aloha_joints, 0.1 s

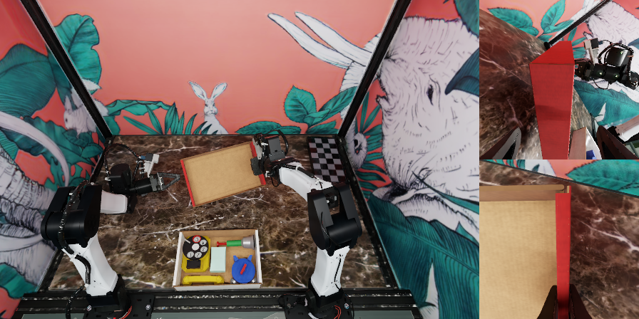R joints 19 107 76 -14 -1 0, 482 -140 119, 67 23 -71, 33 -94 0, 9. L joints 4 109 45 49 71 -41, 399 168 131, 37 -92 -8, -50 -27 82, 79. Camera -126 -58 870, 64 -1 -77, -1 -100 0
[0.063, 1.911, 0.782, 0.859, 1.239, -0.711, 0.82, 0.331, 1.861, 1.327, -0.237, -0.015, -0.001, 0.09]

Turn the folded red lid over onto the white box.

[0.062, 1.930, 0.786, 1.071, 1.305, -0.803, 0.83, 0.319, 1.810, 1.321, -0.194, -0.012, -0.010, 0.00]
